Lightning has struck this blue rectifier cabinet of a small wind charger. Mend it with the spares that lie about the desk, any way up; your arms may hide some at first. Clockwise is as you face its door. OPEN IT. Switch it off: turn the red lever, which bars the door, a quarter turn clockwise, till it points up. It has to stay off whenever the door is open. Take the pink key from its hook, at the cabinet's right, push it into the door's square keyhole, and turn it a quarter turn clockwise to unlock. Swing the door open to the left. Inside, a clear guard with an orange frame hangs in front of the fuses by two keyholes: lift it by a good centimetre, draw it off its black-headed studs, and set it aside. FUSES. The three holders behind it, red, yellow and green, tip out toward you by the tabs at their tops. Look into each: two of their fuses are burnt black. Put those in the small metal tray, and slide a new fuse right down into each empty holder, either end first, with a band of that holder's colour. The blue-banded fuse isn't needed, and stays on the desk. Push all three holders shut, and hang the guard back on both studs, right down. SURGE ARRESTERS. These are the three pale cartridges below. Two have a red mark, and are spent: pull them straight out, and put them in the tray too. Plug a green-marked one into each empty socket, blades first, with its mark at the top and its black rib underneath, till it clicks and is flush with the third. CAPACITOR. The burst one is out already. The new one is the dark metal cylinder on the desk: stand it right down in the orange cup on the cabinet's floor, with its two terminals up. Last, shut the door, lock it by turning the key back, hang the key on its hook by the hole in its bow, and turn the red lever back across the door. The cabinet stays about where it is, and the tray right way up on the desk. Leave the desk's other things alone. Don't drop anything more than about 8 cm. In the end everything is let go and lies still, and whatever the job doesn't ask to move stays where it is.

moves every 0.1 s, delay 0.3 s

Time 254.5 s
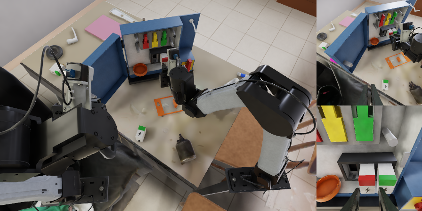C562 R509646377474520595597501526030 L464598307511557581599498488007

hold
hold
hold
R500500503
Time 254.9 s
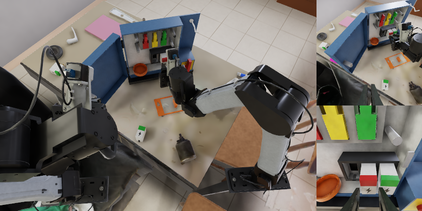C562 R508647378474520594596500527030 L464598307511557581599498488007

R499500506
R499500508
R498500511500501500500
R500500500500500500500
R500500500
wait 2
R501500496
R501500492
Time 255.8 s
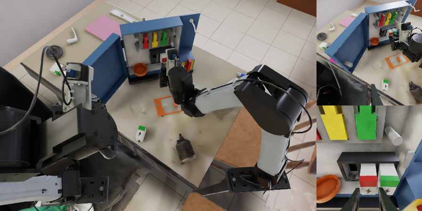C562 R508647378475520595597499526030 L464598307511557581599498488007

R501501490
R501501488
R503501487
R504501484
R505499483
R504496485
R504492488
R504490490
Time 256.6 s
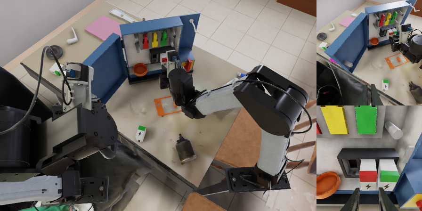C562 R508648377475521594597499526030 L464598307511557581599498488007

R504490491
R504491491
R503491492
R503492494
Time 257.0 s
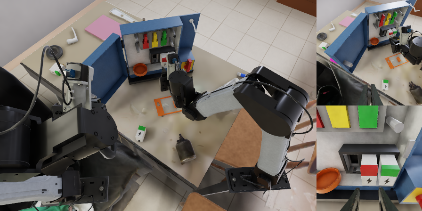C562 R509649375474522594596498527030 L464598307511557581599498488007

R502496497
R502500498
hold
hold
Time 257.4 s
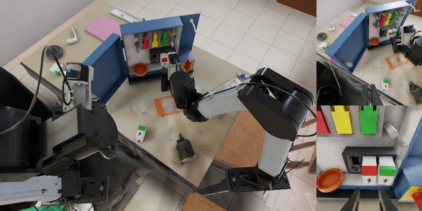C562 R509647373474521594596499527030 L464598307511557581599498488007

hold
hold
R499499504
R498499507
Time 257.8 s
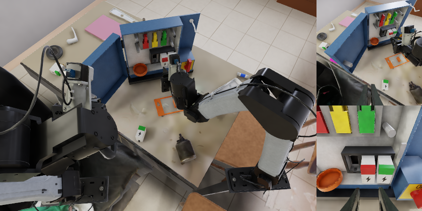C562 R510647373475521594597499526030 L464598307511557581599498488007

R498499510500501500500
R497499510
R494499512
R494500514
R493502515
R495506514
R497510511
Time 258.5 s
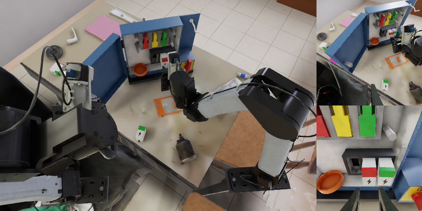C562 R509646373474520595597500526030 L464598307511557581599498488007

R498511509498500498500
R498511509498500498500
R498510509
R498510509
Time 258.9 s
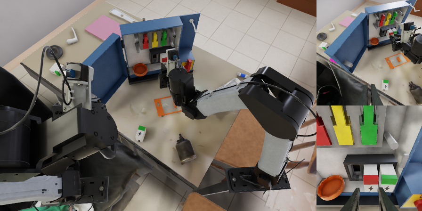C562 R508644375475519595597501526030 L464598307511557581599498488007

R498508506
R498505503
R498502501
hold
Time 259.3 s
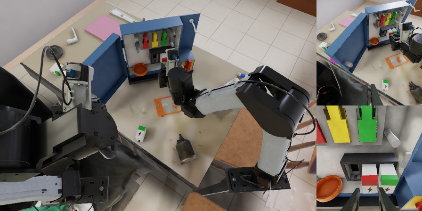C562 R508646377476520595597500525030 L464598307511557581599498488007

hold
hold
R499500503
R499500506
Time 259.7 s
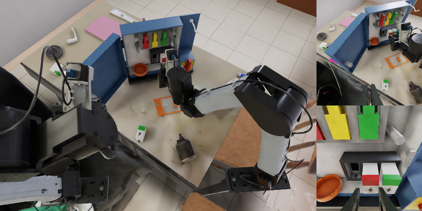C562 R507647377475521595597500526030 L464598307511557581599498488007

R499500505
R499500505
R498501506
R499500505
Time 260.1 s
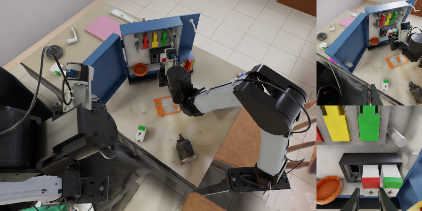C562 R507647378475520595597500526030 L464598307511557581599498488007

R499500505
R498500506
R498500505
R500501502
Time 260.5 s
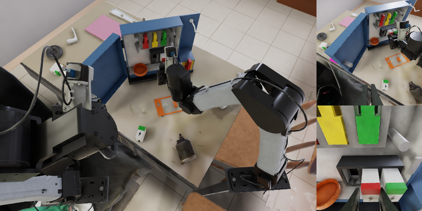C562 R507647380475521595597500525030 L464598307511557581599498488007

hold
hold
hold
R501501500500500498480
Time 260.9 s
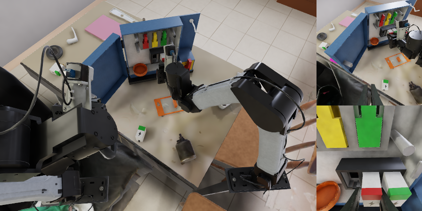C562 R506647381475521595597501526030 L464598307511557581599498488007

R501501500500500498480
R501501500500500499487
R501501500500500499487
R501501500500500499487
R501501493
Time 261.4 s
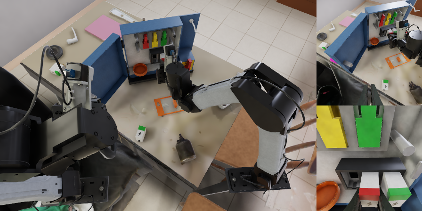C562 R506647382475521595597500526024 L464598307511557581599498488007

R501501486
R503501480
R506502477
R509501465
R511501457
R513498452
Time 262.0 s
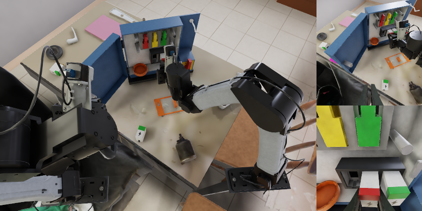C562 R506647380475520595597500526024 L464598307511557581599498488007

R514485454501501504490
R511477469503502506490
R522469476499499505490
R533465478494496502490
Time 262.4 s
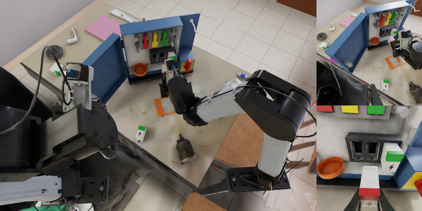C562 R509652367474526593596494528024 L464598307511557581599498488007

R540464482493493502490
R539465492496492506490
R538481494494490504490
R523494491495491501490
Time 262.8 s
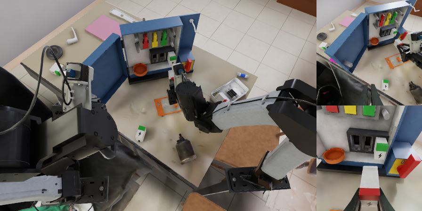C562 R517646359473532591595492531024 L464598307511557581599498488007

R520495491496490501490
R526496492496490501490
R537497494496490500490
R522494494498491501490
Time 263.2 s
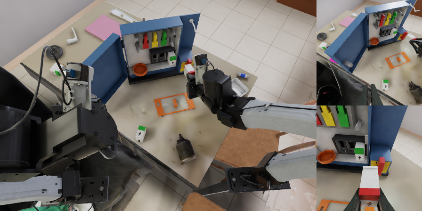C562 R530640359469537587594496535024 L464598307511557581599498488007

R519496493498489501490
R524500493497489500490
R534500494497490500490
R520498493499490501490
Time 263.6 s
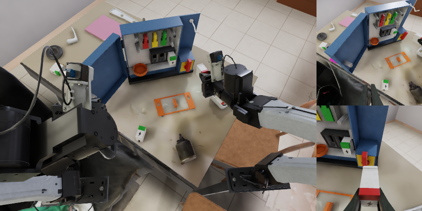C562 R542639360466543584592497539024 L464598307511557581599498488007

R517499492500489501490
R522502493498489500490
R532503494498490499490
R518498494500490500490
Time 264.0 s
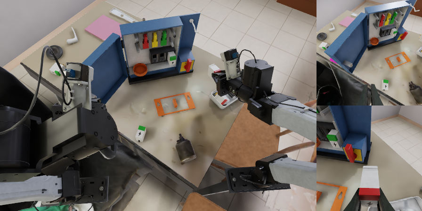C562 R554640360464547580591498542024 L464598307511557581599498488007

R515494497502489501490
R520494500502489501490
R530494504502490500490
R517491504503490500490
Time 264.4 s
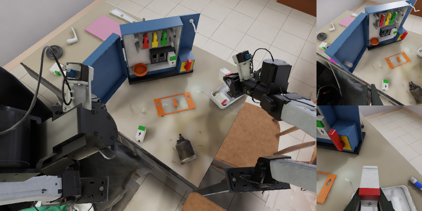C562 R566644359462554575589499546024 L464598307511557581599498488007

R515492504504489500490
R520494505504489501490
R530499507503491500490
R517495505504491500490
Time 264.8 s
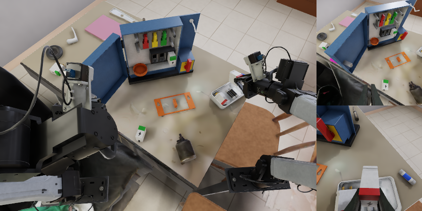C562 R577646360459557571587501549024 L464598307511557581599498488007

R507502504506491500490
R502508504506492501490
R502512503504494501490
R497515499502495502490
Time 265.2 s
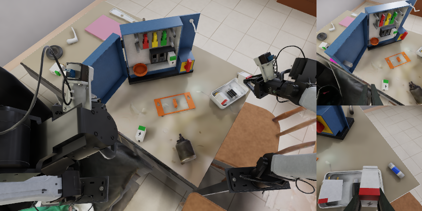C562 R587649360458559568586503551024 L464598307511557581599498488007

R494514497502496502490
R492516494501497502490
R492516492500498503490
R493514493500498503490
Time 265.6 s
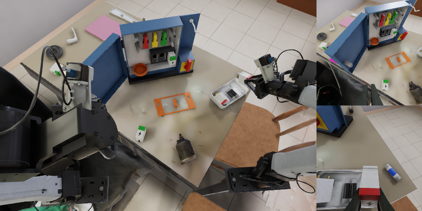C562 R589653363455557569583499555024 L464598307511557581599498488007

R493511494499498503490
R493510494499498503490
R493509494500498503490
R493511493500498503490
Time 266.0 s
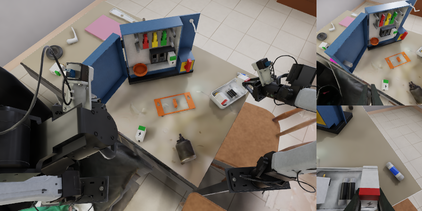C562 R589658363455557569583498556024 L464598307511557581599498488007

R493509493499498503490
R493506493499498503490
R493503494500498503490
R493502494500498503514
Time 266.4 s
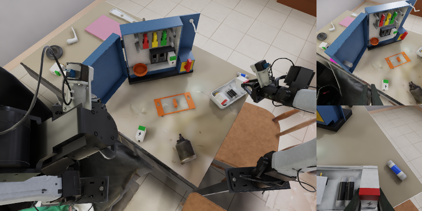C562 R589660363455557569583498556024 L464598307511557581599498488007

R493502494500498503511
R493502494500498502507
R495502495
R496500497
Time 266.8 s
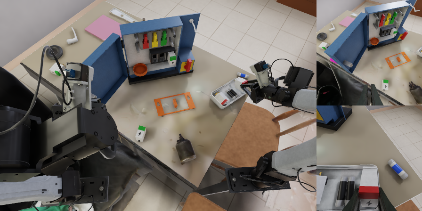C562 R589661363454557569583499556031 L464598307511557581599498488007

R498499499
R498499499
R499498500
hold
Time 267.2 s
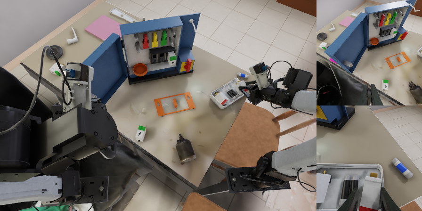C562 R588662362453556568582501557035 L464598307511557581599498488007

R500498501
R501498501
R501498501
R501498501
R500498501
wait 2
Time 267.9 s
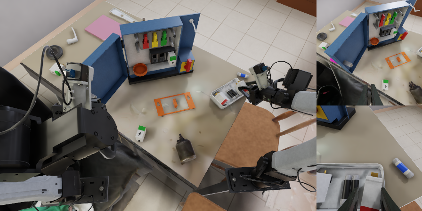C562 R588662361453556568582501557035 L464598307511557581599498488007

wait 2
R501486500 L504511502492501502500
R501472500 L508523504485501504500
R502462504 L514532503478504505500
R504458511505500499500 L519537500475506504500
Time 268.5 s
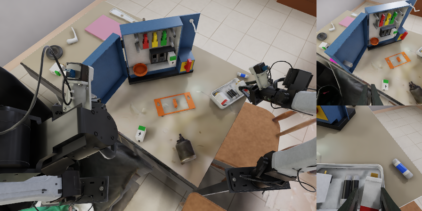C562 R588661361452556568582501557035 L464599307511557581599498488007

R503469509504500499500 L520537498474508503535
R503477507 L521536497474508502535
R502485506 L522536497473508502517
R502488506 L522534497473508500500
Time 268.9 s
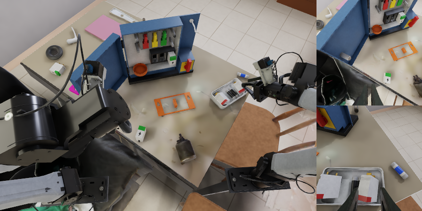C562 R587652360452557567582502557035 L466608309505573569599503490016

R502491506 L523532498474508499500
R502492506 L524529498475508498500
R502492506 L524527498475507498500
R502492506 L524527498475507498500
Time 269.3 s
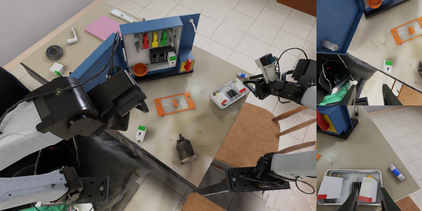C562 R587650360452557567582501557035 L470622309501589545599507485042

R502494504 L523527498475506498500
R501497502 L522526498475506498500
L517515498482504497500
L516513498484504497500
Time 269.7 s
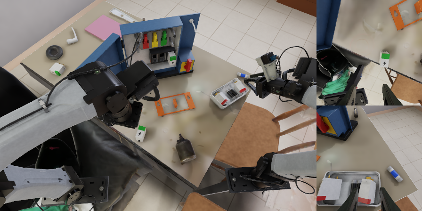C562 R588648361453556568582500557035 L476633310498598520598506480042

L516511499485503497500
L515514500484503498500
L512510499488502498500
L511507500490502497500
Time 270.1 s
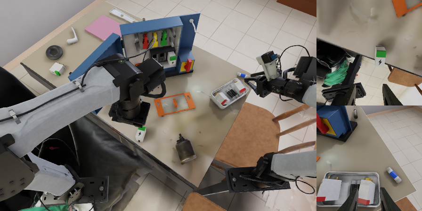C562 R588647362453556568582500557035 L479640309496600500597504476042

L511504500492501496500
L510506501491501497500
L509506500491501498500
L509505501492501498500
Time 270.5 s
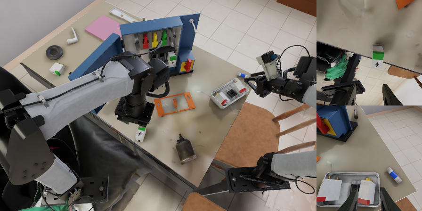C562 R588647362452555568582500557035 L482645309494599489596503474042

L509505501492501497500
L509505501492500497500
L508503501494500497500
L507500500496500497500
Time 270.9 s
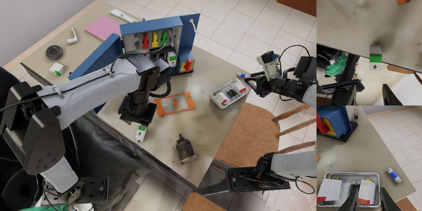C562 R588647362452555568582500557035 L483648309492598481596502472042

L506497500498500497500
L506497501498500497500
L506497501498499497500
L505498501498499497500
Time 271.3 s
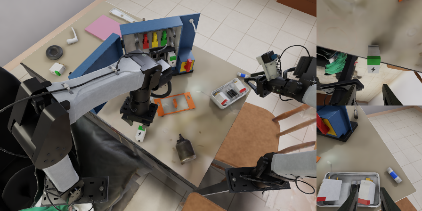C562 R588647362452555568582500557035 L483649309492597477596501472042

L504499500
L502500500
hold
hold
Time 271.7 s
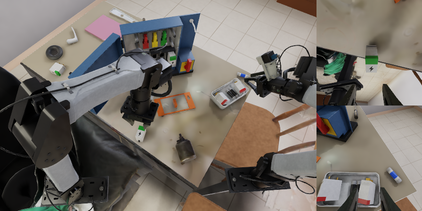C562 R588647362452555568582500557035 L484648309494597476596499472042

hold
hold
hold
L501509499501501500500
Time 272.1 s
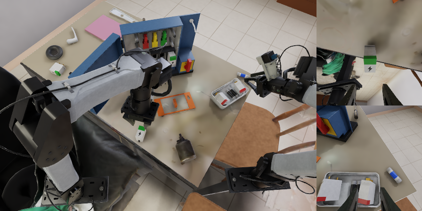C562 R588647362452555568582500557035 L485649309495597475596498472042

L503518498501502500500
L502524496
L497527491498502503500
L495524491498502503500
L495520490498502503500
L496518491499502503500
L496517491499502503500
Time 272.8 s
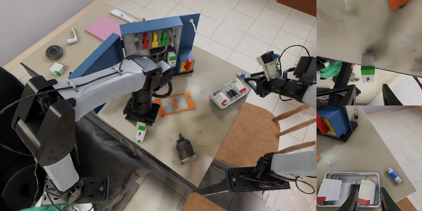C562 R588647362452556568582500557035 L486654311497597477596497472042

L496514491499502503500
L495513490498501503500
L496514490498501503500
L496516490499501503500
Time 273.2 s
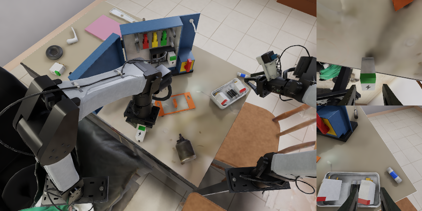C562 R588647362452556568582500557034 L486657310497597477596497472042

L496514491499501503500
L495511491498501503500
L496509491499501503500
L496508492
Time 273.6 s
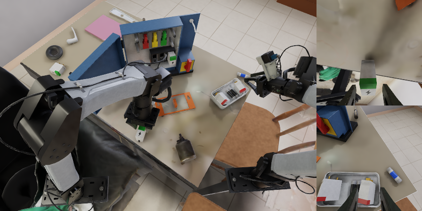C562 R588647362452556568582500557034 L486659310496597477596497472042

L496508492
L496507492
L497505493
L498503496
L499501499
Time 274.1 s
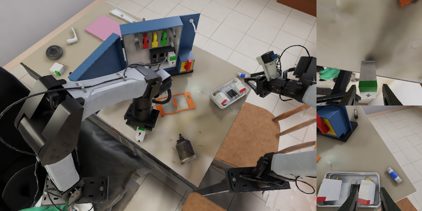C562 R588647362452556568582500557034 L486661309496597476596497471042

hold
hold
hold
L499500501500500500468
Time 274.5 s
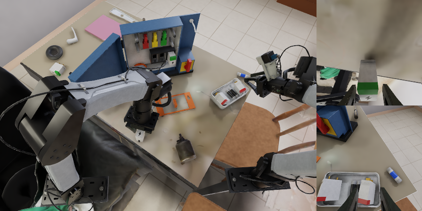C562 R588647362452556568582500557034 L485662307494597475596498471042

L499500501500500500468
L500500501500500500485
L500500500500500500487
L500500500500500500487
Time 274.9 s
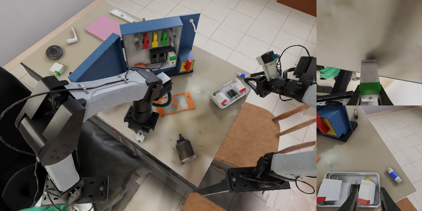C562 R588647362452556568582500557034 L485662307494597475596499471025

L500500501500500500487
L499483500
L498465499
L505455509507499499490
L515451523517498495490
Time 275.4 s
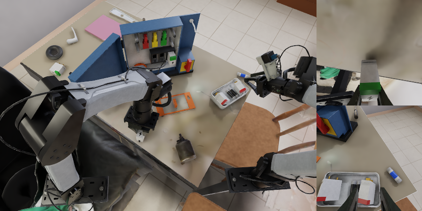C562 R588647362452556568582500557034 L485662307494597475596499471024

L518457530524496495490
L517464531527494496490
L516471533528492497490
L516474534529491497490
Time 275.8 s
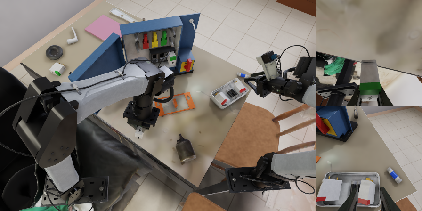C562 R588647362452556568582500557034 L485654308491597477596502471024

L515473535529491497490
L514472535530491497490
L513473535530491497490
L512473534530491497490
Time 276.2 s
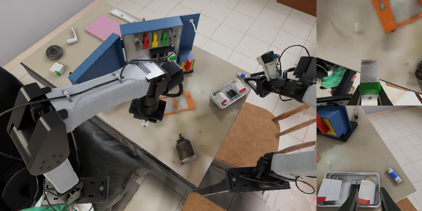C562 R588647362452556568582500557034 L491649317494600504597507478024

L510476533529490498490
L507478531529490499490
L505482530529490500490
L503486529528490501490
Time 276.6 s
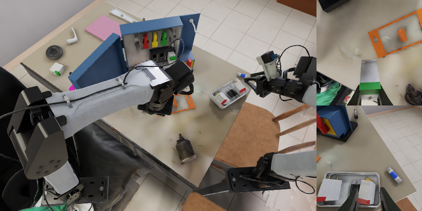C562 R588647362452556568582500557034 L498646327496595531599509486024

L503488529528490502490
L503491529527489503490
L503497528526489504490
L502500528526489505490
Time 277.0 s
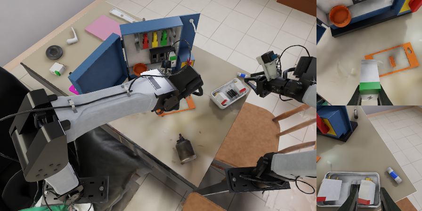C562 R588647362452556568582500557034 L503642337497582557600506496024

L502501527526489505490
L502500526526490505490
L501502525526490506490
L500504524525489507490
